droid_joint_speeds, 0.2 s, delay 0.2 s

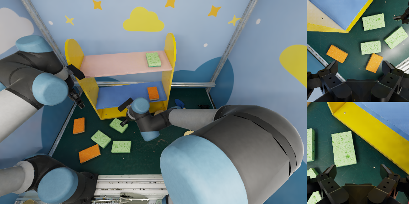R joints -152 -81 132 -166 -80 -20, 363 90 116, 28 35 -89, 77 -63 0, 85. L joints -203 -117 114 -88 -90 17, 330 311 328, 2 0 -100, -64 -77 -1, 85. Camera -49 -58 800, 63 -1 -78, 0 -100 2

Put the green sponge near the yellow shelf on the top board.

[0.04, 0.17, 0.01, -0.17, 0.01, -0.03, 0.00, 0.00, 0.00, 0.00, 0.00, 0.00, 0.00, 0.00]
